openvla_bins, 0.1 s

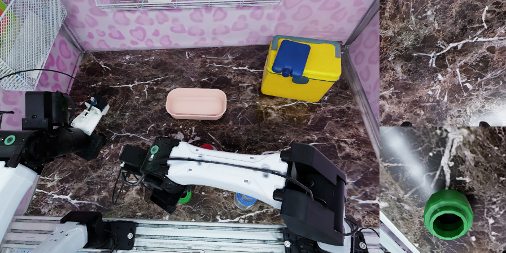R -31 175 612, 8 47 88, 54 -76 36, 82. L -257 28 603, 8 -3 100, 88 46 -6, 51. Camera 699, -8 -46 -88

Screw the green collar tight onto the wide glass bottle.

128 128 128 128 128 128 224 128 128 128 128 128 128 143
